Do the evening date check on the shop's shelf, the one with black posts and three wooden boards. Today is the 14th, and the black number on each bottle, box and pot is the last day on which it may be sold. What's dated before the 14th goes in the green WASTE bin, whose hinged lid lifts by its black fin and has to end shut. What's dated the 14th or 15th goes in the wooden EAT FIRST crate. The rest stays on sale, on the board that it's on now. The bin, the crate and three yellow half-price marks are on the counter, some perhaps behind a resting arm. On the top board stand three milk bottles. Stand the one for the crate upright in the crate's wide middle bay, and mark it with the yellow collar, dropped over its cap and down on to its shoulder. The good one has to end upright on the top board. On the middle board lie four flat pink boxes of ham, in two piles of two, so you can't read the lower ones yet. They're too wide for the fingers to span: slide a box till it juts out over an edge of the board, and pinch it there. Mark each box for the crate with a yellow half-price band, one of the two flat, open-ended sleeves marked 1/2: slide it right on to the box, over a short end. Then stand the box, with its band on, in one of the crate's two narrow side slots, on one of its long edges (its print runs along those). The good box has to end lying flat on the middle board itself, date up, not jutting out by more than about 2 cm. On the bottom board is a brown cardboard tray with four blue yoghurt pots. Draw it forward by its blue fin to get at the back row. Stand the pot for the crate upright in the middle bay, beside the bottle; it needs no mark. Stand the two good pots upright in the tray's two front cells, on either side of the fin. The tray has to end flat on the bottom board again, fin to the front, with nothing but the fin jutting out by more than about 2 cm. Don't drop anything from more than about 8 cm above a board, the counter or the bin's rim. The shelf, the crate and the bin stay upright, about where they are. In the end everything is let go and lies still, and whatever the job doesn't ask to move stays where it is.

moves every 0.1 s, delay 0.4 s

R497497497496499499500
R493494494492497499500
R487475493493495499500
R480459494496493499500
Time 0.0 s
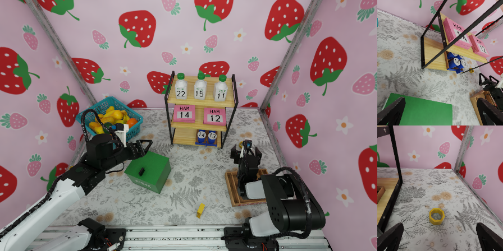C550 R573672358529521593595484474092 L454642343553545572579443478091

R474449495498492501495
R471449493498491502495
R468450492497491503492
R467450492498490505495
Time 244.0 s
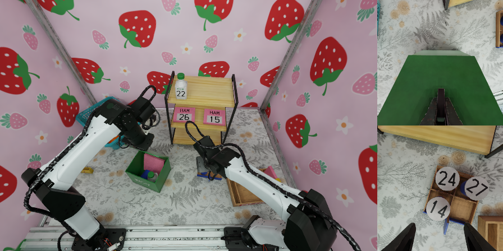C550 R521670333494590544599500514061 L456641335505599516594501465008

R499509495496499499500
R499504497
R500502498
R501501498
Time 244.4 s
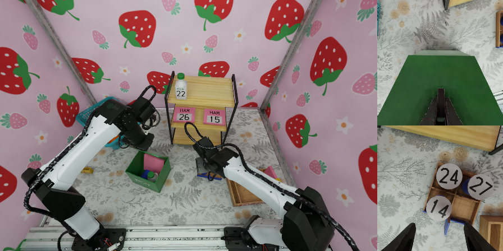C550 R520673331494591540599500515061 L456641335505599516594501465008

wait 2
R498507504500500500500 L502499504508500496500
R496514509501500501500 L504497507516499493500
R496519511 L504499505523499490500
R496519512502499502500 L504499505527498489500
R496515513503499502500 L503500503529498488500
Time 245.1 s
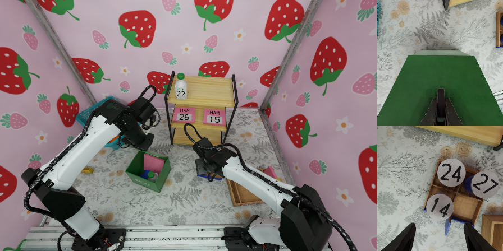C550 R520674331494592539599500516061 L456641335505599516594501465008

R495513513504499502500 L503499503530497488500
R496513510503500502500 L502500502530497487500
R499513508501500501500 L502499501530497487500
R499508507 L501500501530496487500
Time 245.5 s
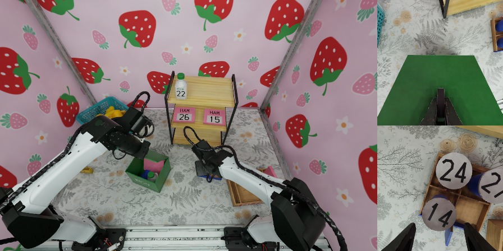C550 R520682332495593537599499516061 L454644330513593535593500464008

R498502507 L501499501530496486500
R497498505 L501499501530496486500
R498498505 L500498501530496486500
R498498504 L500501500528497486500
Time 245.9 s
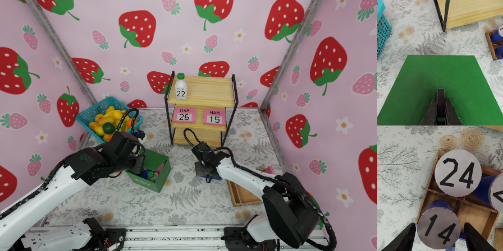C550 R520687333495593536599499516061 L453649326522579557593500464008

R499498504 L499501499525497487500
R499498503 L500495501520498490500
R500499502 L500494501516498492500
L499494500513498493500
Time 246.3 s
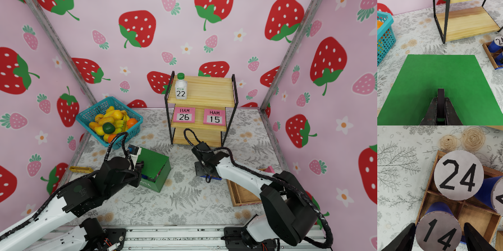C550 R520687334495593537599499516061 L452654323528562573593500464008

L499495499512499493500
L499495499510499494500
L499492500507499495500
L500493500506499496500
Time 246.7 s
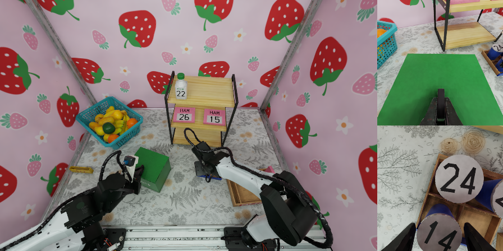C550 R520687335494592538599500516061 L451660321532545583594500465008

L500495499506499496500
L499497499507500496500
L499498498507500496500
L499498498505500496500
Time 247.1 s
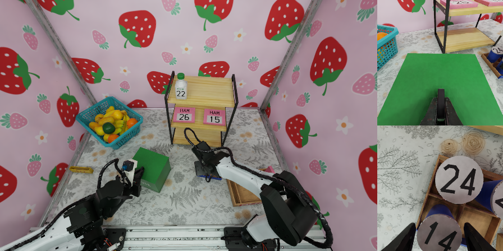C550 R520687335494592538599500516061 L451661321533540586593500465008

L499498499503500497500
L499498499
L499498499
L499498498
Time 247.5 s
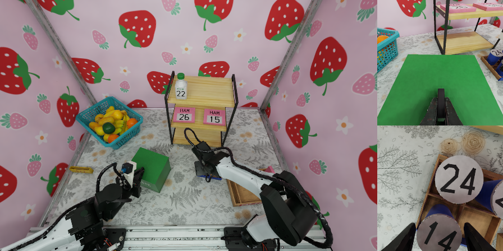C550 R520687335494592538599500516061 L451662320534534588593499464009

L499498498
L499498499
hold
hold
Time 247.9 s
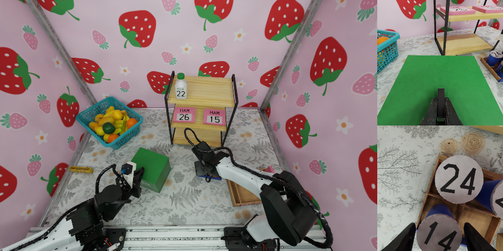C550 R520687335494592538599500516061 L451662320534533588593499464008

R500499500500500500460 L500499500500499499522
R500499500500500500460 L500499500500499499522
R500499500500500500460 L500498501501499499514
R500499500500500500460 L499498501
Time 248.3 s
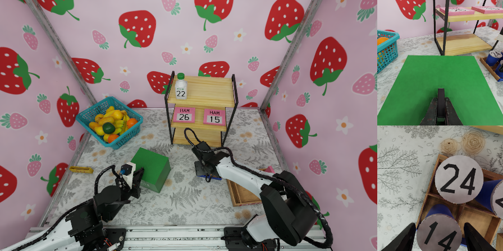C550 R520687335494592538599500516061 L451662320534532588593499464008

R500499500500500500460 L499498501
L500498501
L500498501
L501498501
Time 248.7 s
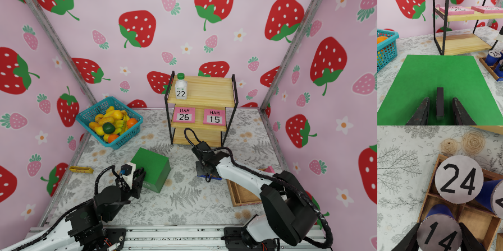C550 R520687335494592538599500516046 L451662320535533588593498464029

L501498501
L501498501
L501498500
L501498500
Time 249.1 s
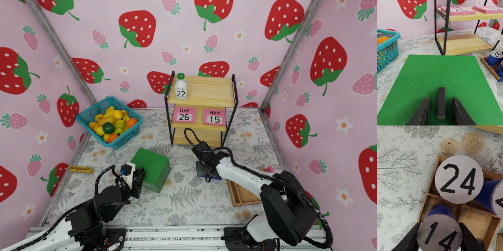C550 R520687335494592538599500516046 L450662320534532588594499465029

L501498500
L501498500
L501498500
L501498500
L501498500
L501498500
L501498500
L501498500
hold
L501498500
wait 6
R502492497499500499490 L495494497498499503500
R504485494497500498490 L489489493495497506500
R505473493497500498490 L484476494494493504500
R505466493497500498490 L479466496495489500500
R506461493497500499490 L473471504495484497500
R507460492496500500490 L468482509493480496500
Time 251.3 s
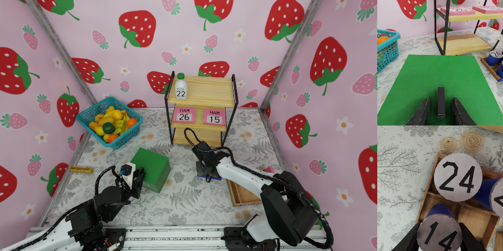C550 R520685334495593536599499516046 L450662319533534588594500465029

R507474491496500499490 L474494507493484498500
R517483484494500502490 L472499510493482498500
R527489476492500505490 L471501511494481497500
R525492479493500505490 L473499510495482497500
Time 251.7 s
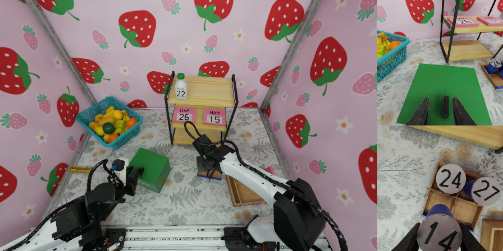C550 R520673334494593537599500516046 L447650319527534590596495473029

R527501475493501504490 L474498509496483497500
R528512473492502503490 L474498508496483496500
R533518470491504503490 L472499510496482497500
R535516470492507501490 L472501509496482497506
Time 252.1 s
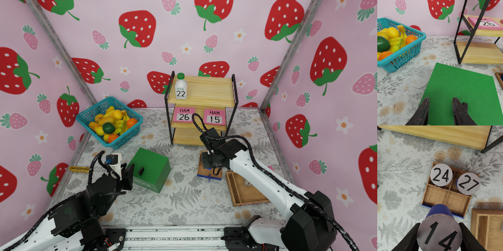C550 R528663331490593536599506512046 L438651323511540591599491492029

R533513470493507500490 L473501508496483497506
R532515469492507499490 L473501507497483497500
R526515475492506499490 L478499504498486498500
R525514473492507498490 L478500504497485498500
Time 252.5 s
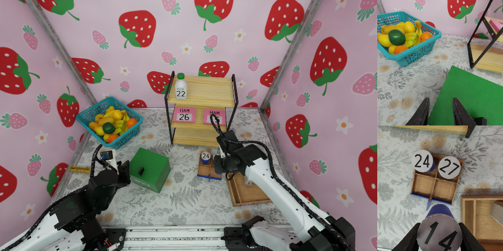C550 R539664324489594533599510504046 L432652327498543590599488508031

R527513471492508497490 L475500504497484498500
R532513466492510496490 L471501505497482498500
R525512472492507497490 L476500503497486499500
R526511473493507496490 L476502502497485499500
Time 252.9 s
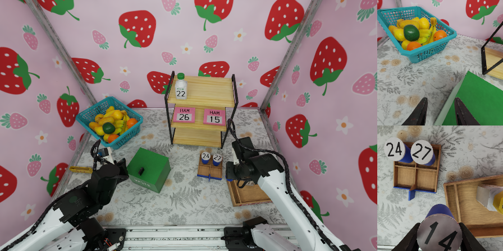C550 R548665317492595530599510494046 L427654329488547588597485522034

R530510474494508494490 L473503503496483499500
R532510473495508494490 L472504502496482499500
R536508485501505492490 L469507502494480500505
R539508498507502490490 L468509501494479499505
